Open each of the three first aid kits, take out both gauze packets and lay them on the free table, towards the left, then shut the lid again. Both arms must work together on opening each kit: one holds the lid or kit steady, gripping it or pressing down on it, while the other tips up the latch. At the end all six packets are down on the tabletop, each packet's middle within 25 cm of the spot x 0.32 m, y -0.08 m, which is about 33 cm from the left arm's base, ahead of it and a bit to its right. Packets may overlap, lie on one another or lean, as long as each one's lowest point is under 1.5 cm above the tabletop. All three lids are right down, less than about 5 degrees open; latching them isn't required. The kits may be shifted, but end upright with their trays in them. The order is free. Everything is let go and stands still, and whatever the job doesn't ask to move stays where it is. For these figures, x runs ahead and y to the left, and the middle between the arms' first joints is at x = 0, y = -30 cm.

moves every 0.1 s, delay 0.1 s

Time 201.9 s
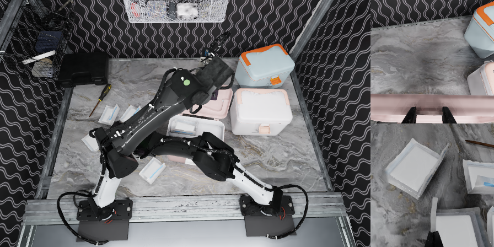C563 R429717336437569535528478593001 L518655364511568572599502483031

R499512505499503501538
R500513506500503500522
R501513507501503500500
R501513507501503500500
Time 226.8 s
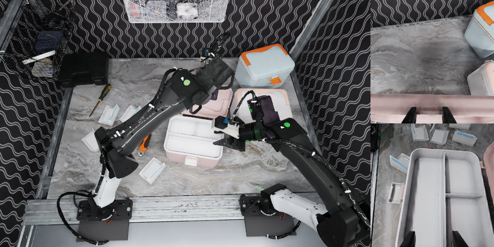C563 R532678322426566513514496599038 L518655364511568572599502483031

R549493477499496514500
R531492478500494516500
R521492480501494516500
R511491484502494513500
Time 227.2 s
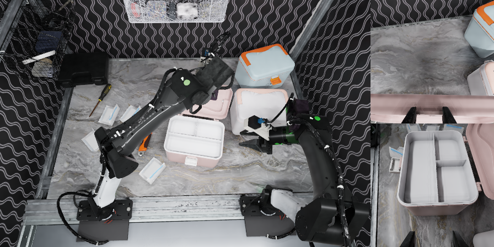C563 R552678320421559515520501598038 L518655364511568572599502483031

R507490487503496510500
R501491489503496506500
R498492491501497504500
R497494493500497503500
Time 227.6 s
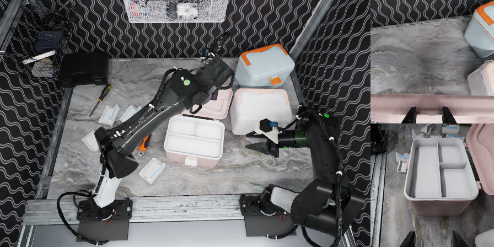C563 R555677318416552515517500598038 L518655364511568572599502483031

R497496495499498502500
R498497496
R498497496
R498497496498500502500
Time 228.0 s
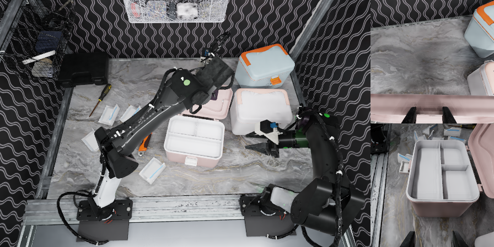C563 R555676318415552514516499599038 L518655364511568572599502483031

R498497496497500502500
R498497496497500502500
R498497496497500502500
R498497496497500502500
R498497497498500502500
R499498497
R499499498
